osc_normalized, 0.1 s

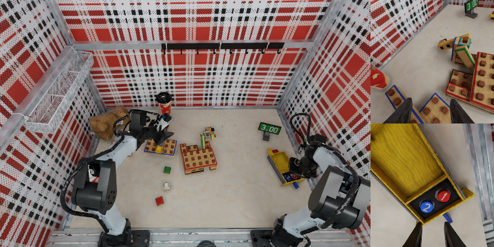R 254 -447 77, 11 -8 -99, -35 -93 3, 29. L 434 134 181, 51 -69 -51, -84 -52 -15, 47. Camera -122 57 899, 64 0 -77, -1 -100 -1

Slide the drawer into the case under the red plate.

[-0.022, -0.016, -0.004, 0.003, 0.057, 0.096, 0.40, 0.000, 0.000, 0.000, 0.000, 0.000, 0.000, -0.04]
